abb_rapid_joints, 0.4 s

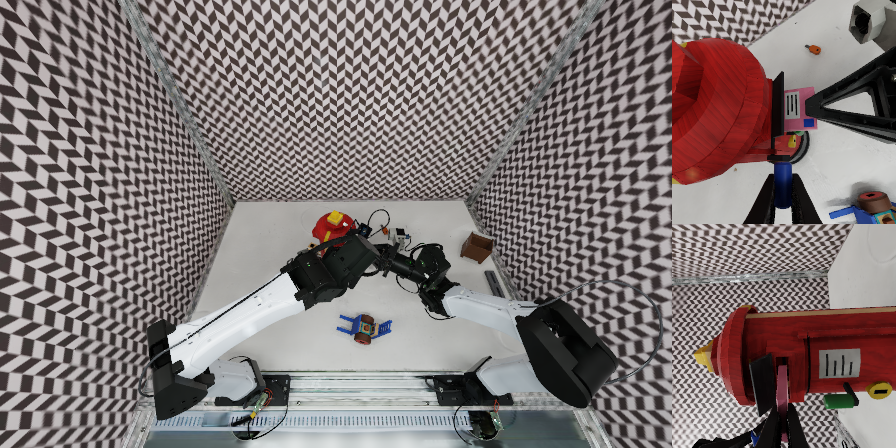R joints 30 87 37 52 -30 90, 324 -12 227, 48 88 1, 1 1 -100, 6. L joints -57 83 82 -51 -30 -11, 278 44 256, 70 -17 -69, -46 -85 -26, 12. Camera -44 66 797, 63 1 -78, 0 -100 -1
T_ROB_R: MoveAbsJ [30.4,87.2,36.7,51.5,-30.4,90.1], vmax, fine, tool0;
T_ROB_R: g_MoveTo 5.8;
T_ROB_L: MoveAbsJ [-57.2,83.4,82.1,-50.7,-30.4,-11.2], vmax, fine, tool0;
T_ROB_L: g_MoveTo 12.1;

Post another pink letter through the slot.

T_ROB_R: MoveAbsJ [30.6,87.9,37.3,51.7,-30.2,90.0], vmax, fine, tool0;
T_ROB_R: g_MoveTo 0.0;
T_ROB_L: g_MoveTo 7.1;
